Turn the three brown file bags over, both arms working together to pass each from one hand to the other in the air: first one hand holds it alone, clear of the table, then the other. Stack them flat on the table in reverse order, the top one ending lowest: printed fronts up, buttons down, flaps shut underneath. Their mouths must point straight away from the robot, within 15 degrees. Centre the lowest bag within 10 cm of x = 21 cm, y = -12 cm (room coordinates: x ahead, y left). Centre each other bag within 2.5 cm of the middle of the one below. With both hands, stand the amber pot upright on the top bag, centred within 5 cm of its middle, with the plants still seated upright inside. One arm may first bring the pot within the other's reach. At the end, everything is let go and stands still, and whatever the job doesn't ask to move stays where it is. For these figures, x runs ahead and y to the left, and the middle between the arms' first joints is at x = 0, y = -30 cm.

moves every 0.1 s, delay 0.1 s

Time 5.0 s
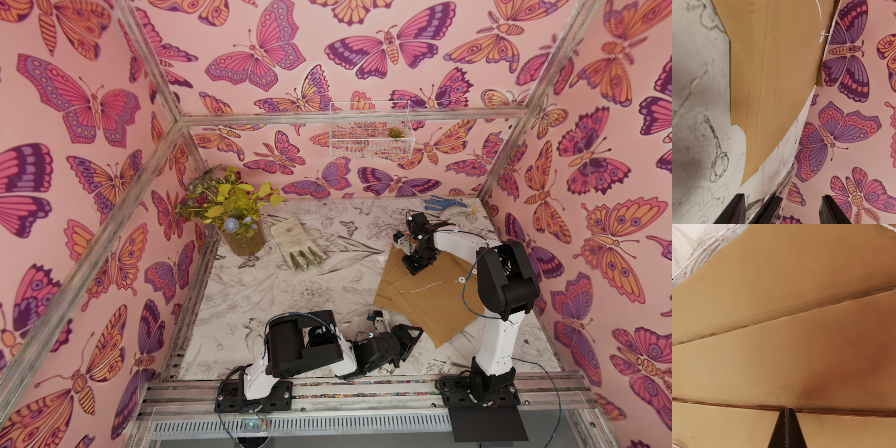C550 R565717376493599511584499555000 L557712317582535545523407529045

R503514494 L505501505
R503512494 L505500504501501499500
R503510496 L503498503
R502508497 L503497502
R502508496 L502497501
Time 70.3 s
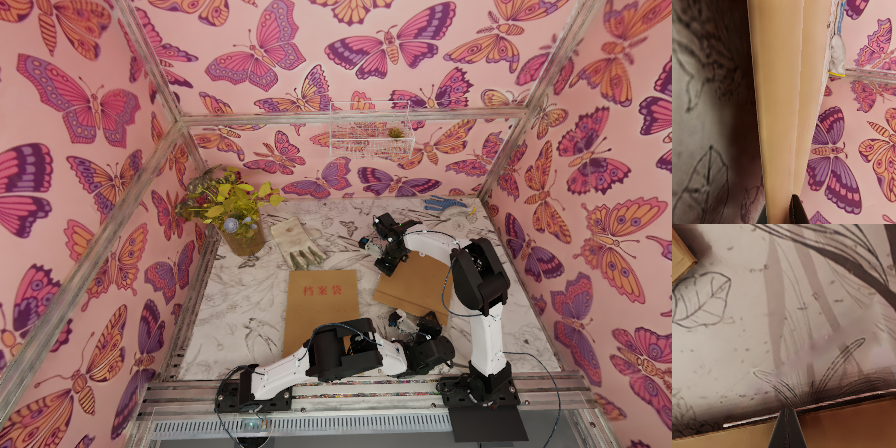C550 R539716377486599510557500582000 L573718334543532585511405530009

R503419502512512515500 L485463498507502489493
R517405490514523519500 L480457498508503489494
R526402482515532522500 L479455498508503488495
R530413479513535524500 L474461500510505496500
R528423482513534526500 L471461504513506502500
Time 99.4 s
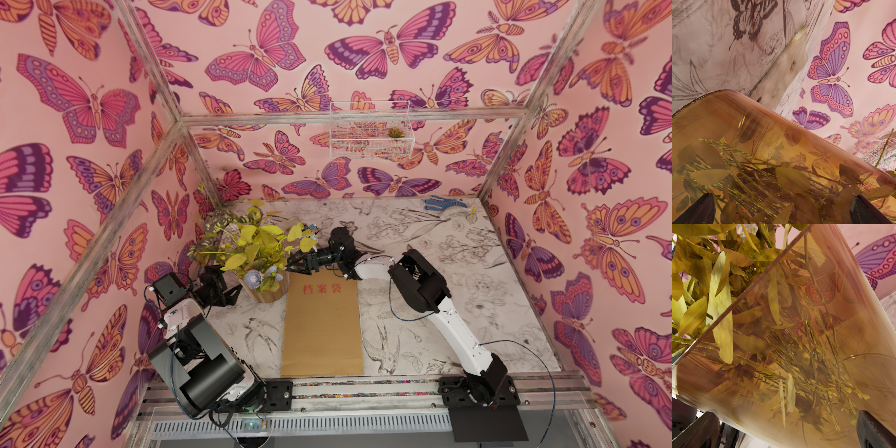C550 R460689365403501475483570569080 L422691355541543580481418554080

R534466450509497506500 L583474462512530477500
R536465452509498506500 L583474461511530476500
R537466454510498506500 L582475459510530476500
R538467456510498506500 L580475458509529476500
R538468459511498506500 L577475457508529476500
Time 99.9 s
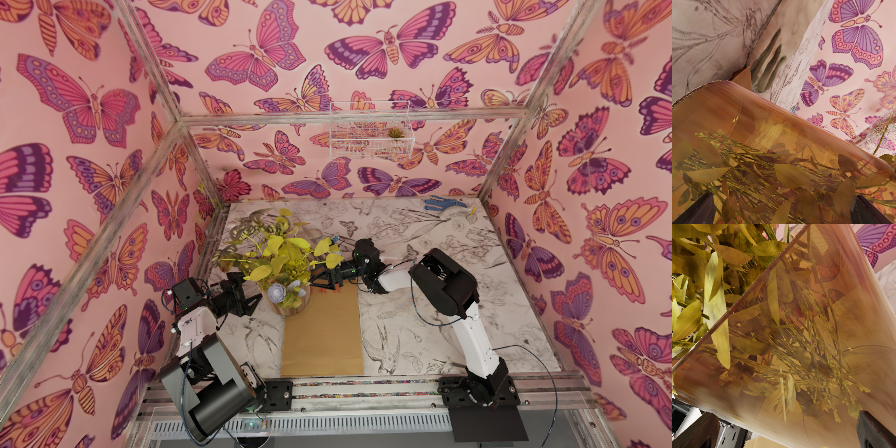C550 R479690353402505479488571569080 L440691347559539571488417555080

R537469461511499507500 L575477456508528477500
R534471464511499507500 L570479457507528478500
R531473467511499507500 L566482457506527479500
R526474473511499506500 L559483460505527480500
R522474476511500506500 L554483462505526481500
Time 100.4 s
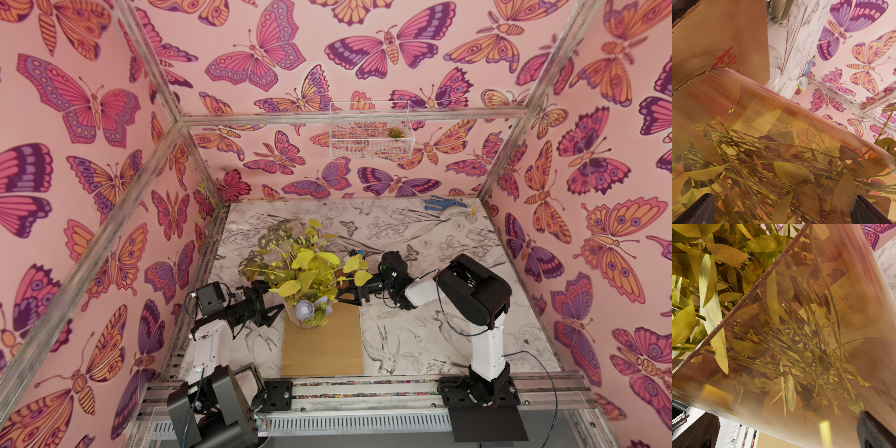C550 R497691341402508480491571570080 L458691338574534559495416554080

R515474481511500507500 L547484465505524481500
R510475485511500507500 L541485467505522482500
R502475490511499508500 L533486470504519483500
R497475493511499508500 L528485473504518484500
R494477494510499507500 L525487474504517485500
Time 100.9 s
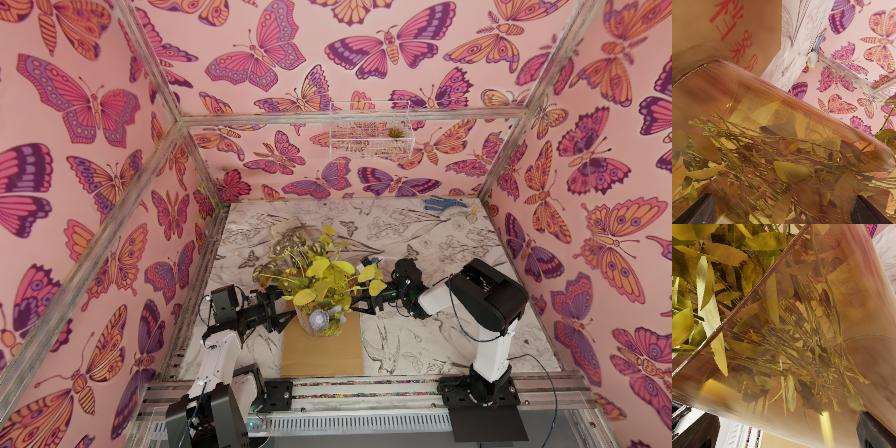C550 R505693336402509481493571570080 L466693335580531552496416555080

R494481494509499507500 L524491474502517485500
R494486494508499506500 L524494474501516486500
R493489494507499505500 L523497474501516487500
R493491494507499505500 L522498474500515487500
R493493495506499504500 L522500474500514488500
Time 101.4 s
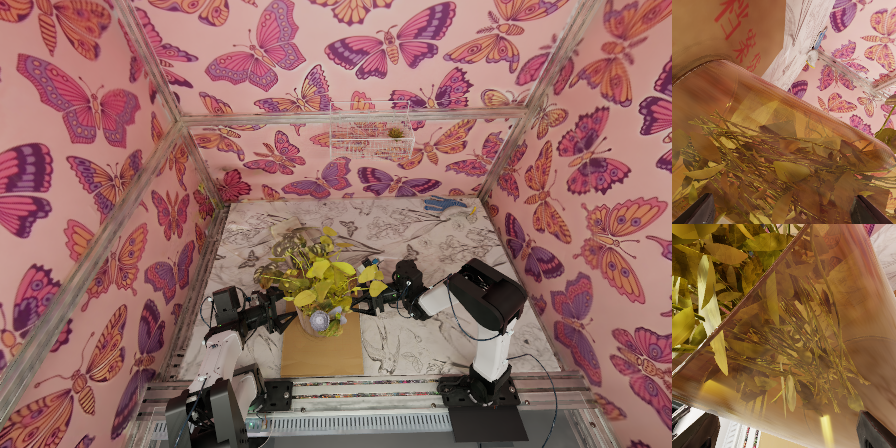C550 R505694336402509482494571570080 L467694335580530552496417555080

R493497494505499503500 L522503474499513488500
R492501494504499502500 L521507473497512489500
R495504493501499500500 L516510478496509493500
R497507492499498499500 L512511483496506496500
R499509491497498498500 L508513488497503499500
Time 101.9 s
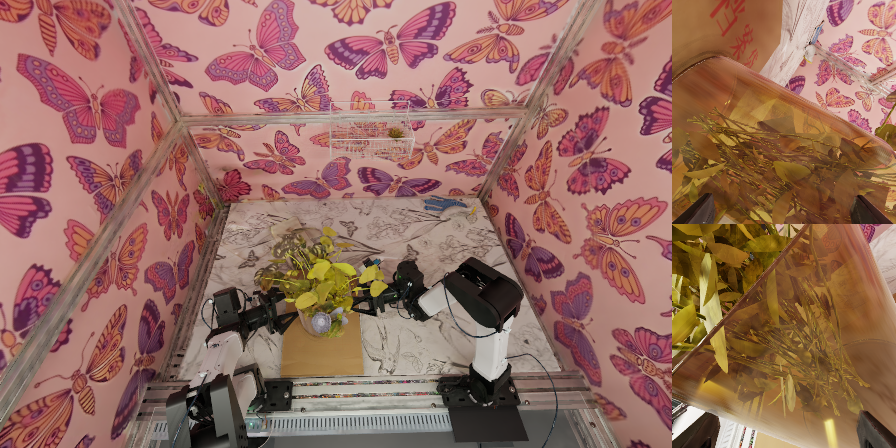C550 R506694337402508482493569572080 L468695335582527551495415553080

R501510490496498497500 L504514492497500501500
R501510490496498497500 L504514492497500501500
R501508490496498497500 L504513491496501501500
R501508491496498497500 L505513491496501500500
R501508491496498497500 L505512491496501500500
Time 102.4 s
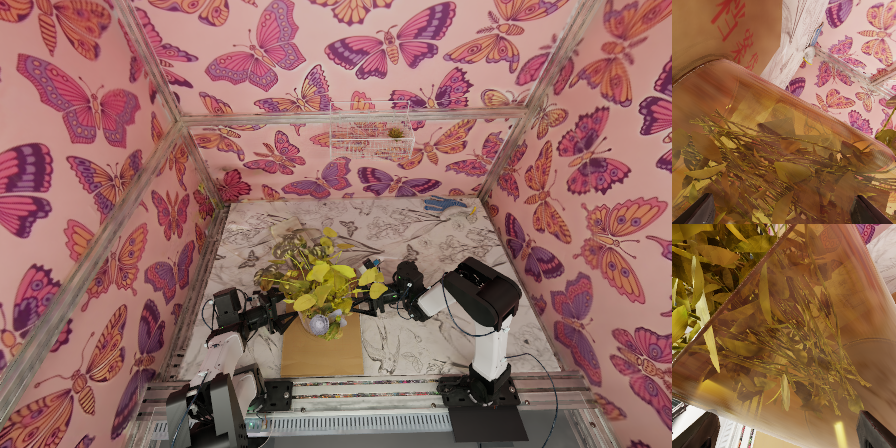C550 R506695337402508482492569572080 L467695335581527552495415552080

R501508491497498497500 L505512491496501500500
R501508491497498497500 L505512490496501500500
R501507491497498498500 L505512490495501500500
R501506492497498498500 L506512489495502500500
R501504494 L505511490495502499500
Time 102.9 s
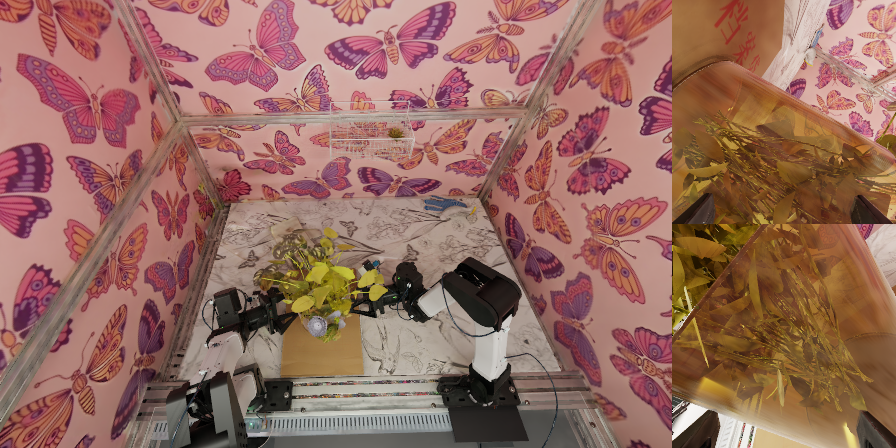C550 R506696336402509482494570571080 L467696335581528552495415552080

R501502495 L505509491496502499500
R501501496 L504507493497502499500
R501500496 L504506493497501499500
R500500496 L504506493497501499500
R500500496 L504505493497501499500
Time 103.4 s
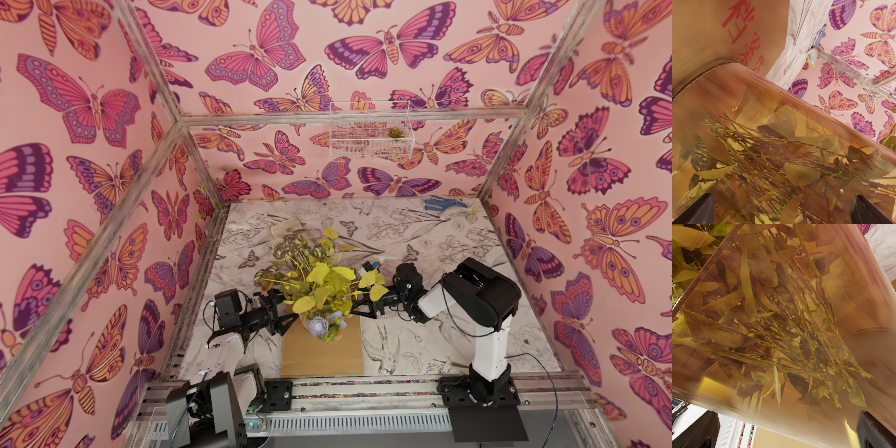C550 R506697335402510482494571570080 L467697334581528552496415553080

R500499497 L504505494497502499500
R500499497 L504504494497502499500
R500499497 L503504494497502499500
R500499497 L503503494497502499500
R500499497 L504504494497502499500
R500499498 L503503494497502499500
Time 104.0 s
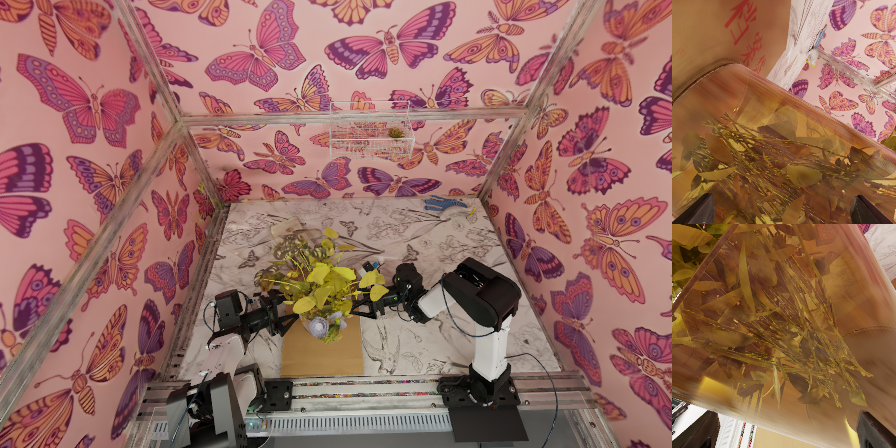C550 R506697335402510482494571570080 L468698334580528552496415552080

R500499498 L503503494497502499500
R500499498 L503503494497502499500
R500499498 L503503495497502499500
R500499498 L503502495497502499500
R500499498 L503502495497502499500
R500499498 L503502495497502499500
R500499498 L503502495497501499500
R505498497 L498502494497501499500
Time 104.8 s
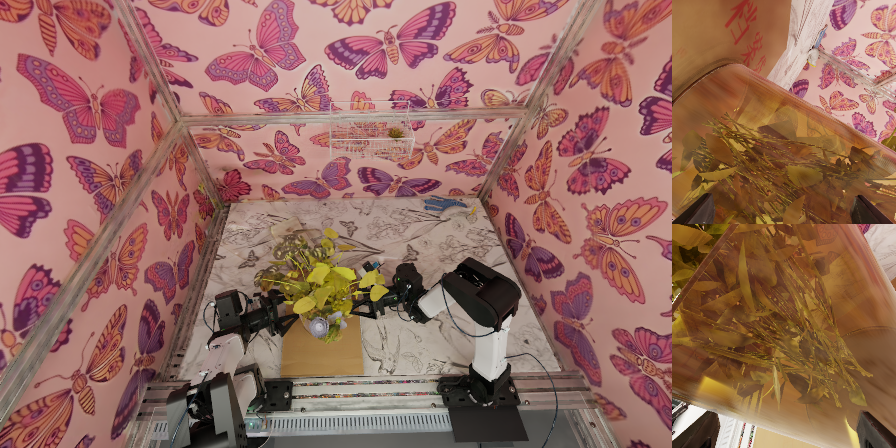C550 R506697335402510482494571570080 L468698334581528552496415552080

R510497497 L493502494497501499500
R517495497 L486501494497501499500
R521488504503502502500 L480495498
R530482517507507501500 L469487505505498502500
R538481527509512499500 L461482510509494506500
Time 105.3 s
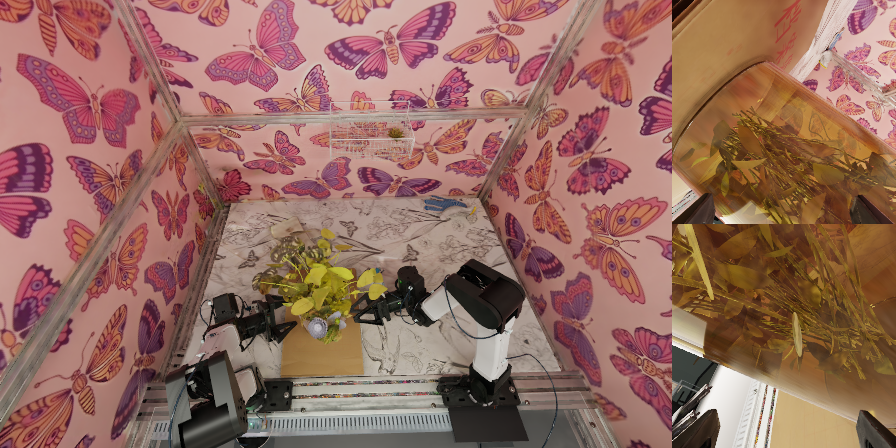C550 R511698329404511473491577564080 L465701331582532548495422562080

R549482536510516494500 L450479514510488513500
R557487539509519489500 L444479515508483518500
R560493539506520485500 L440482517504479522500
R560498538504520483500 L438483518501478524500
R549502531502516484500 L446486517498480520500
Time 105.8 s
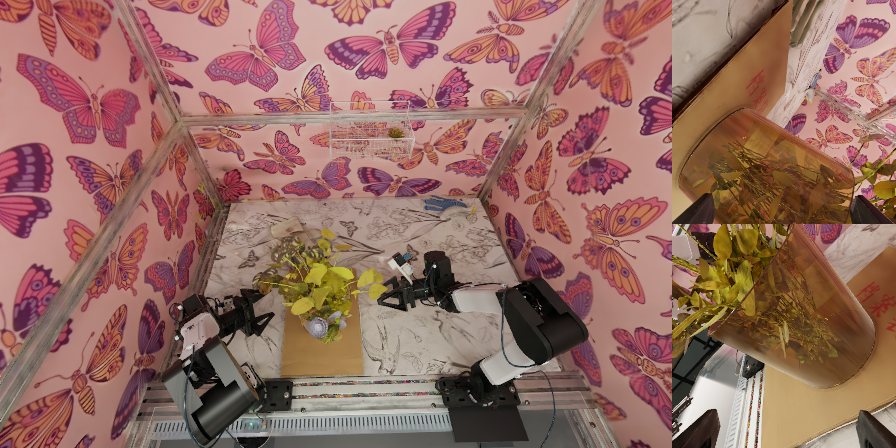C550 R530690340402518492507572569080 L447696335566540564497416555080

R540506523501513485500 L452489516497482516500
R525507515502509488500 L466492512498487511500
R516505512504507490500 L473493510499490509500
R511502513506506493500 L477491509502492507500
R510498517508506494500 L479489509503494507500
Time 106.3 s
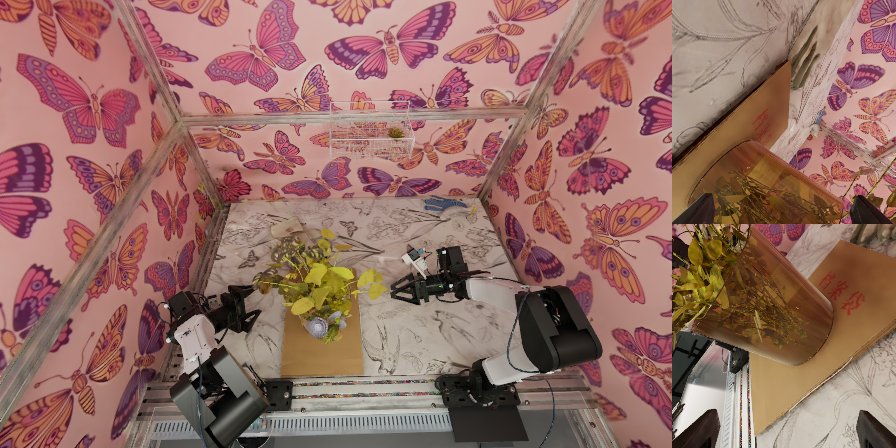C550 R539691343404528498520574564080 L439695337553551568499420560080

R510497519509506495500 L480488510504494507500
R510496520510507495500 L480488510504495507500
R508496517509506496500 L484490508504496506500
R505498512506504497500 L489494505503497504500
R502499508504502498500 L495498502
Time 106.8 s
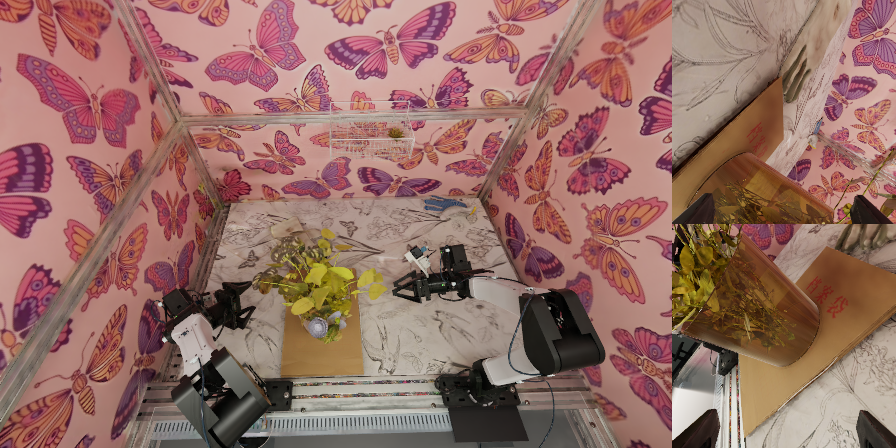C550 R541691346405531503525570567080 L434692339547552572501419558080

R501500505
R500501502
hold
hold
hold
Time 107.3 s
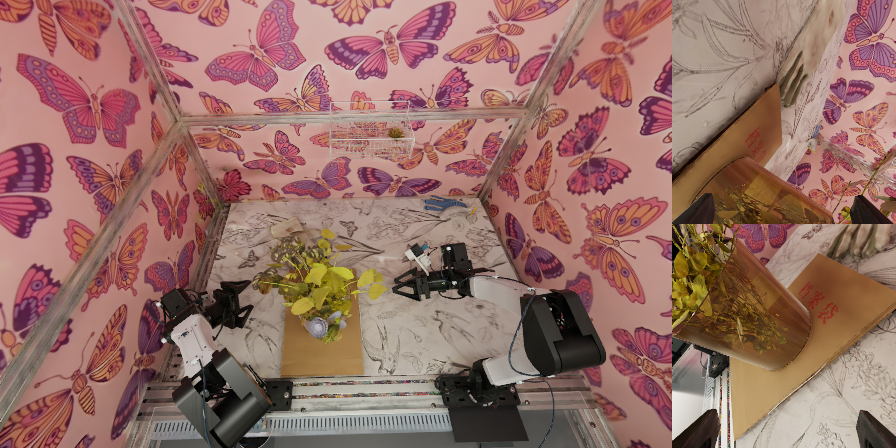C550 R542690348406533505527567569080 L433692339545552573501418557080

hold
hold
hold
hold
hold
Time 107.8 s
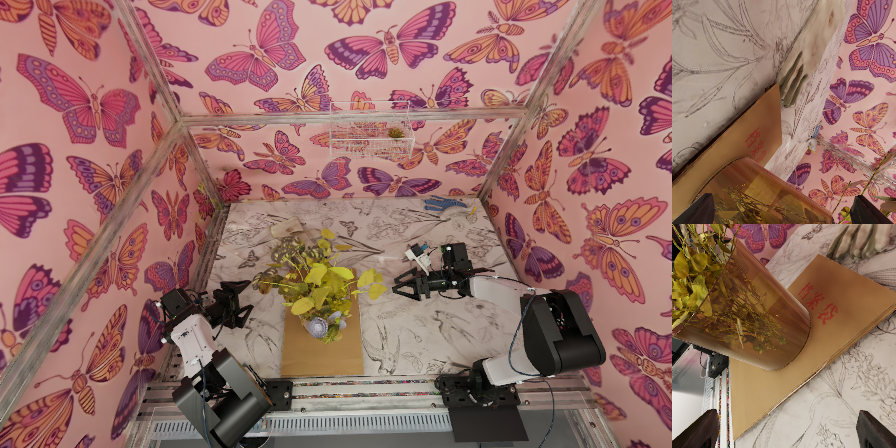C550 R542690348406532506527567569080 L433692339545552573501418557080

hold
hold
hold
hold
hold
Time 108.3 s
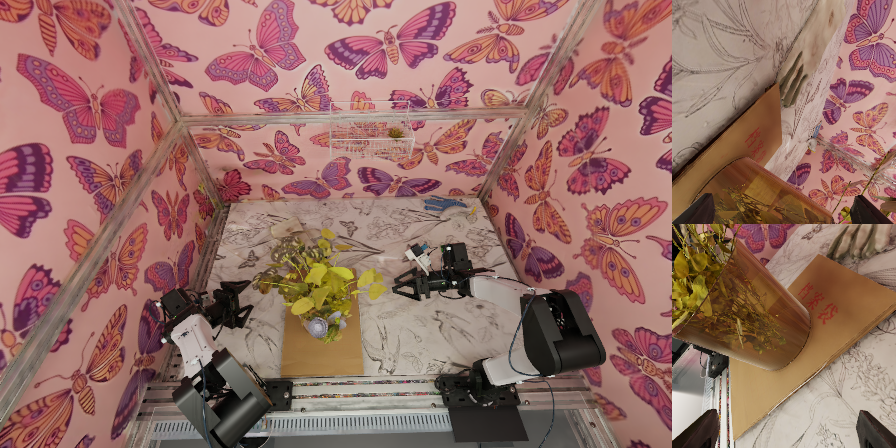C550 R542690348406532506527567569080 L433692339545552573501418557080

hold
hold
hold
hold
hold
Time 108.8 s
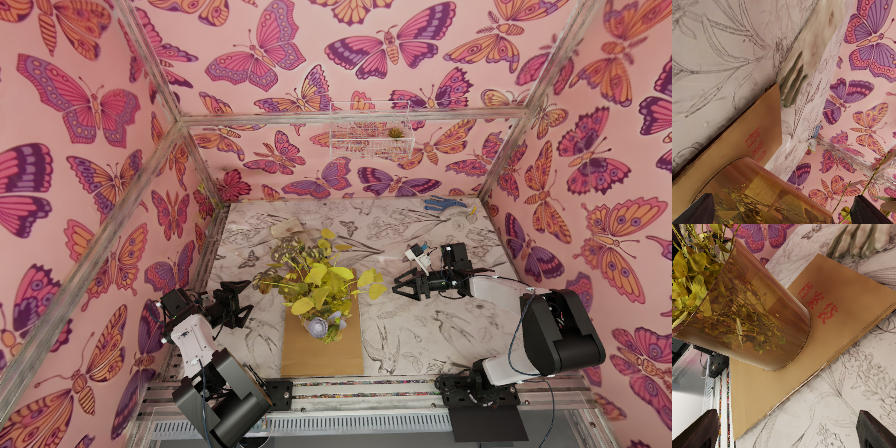C550 R542690348406533506527567569080 L433692339545552573501418557080

done
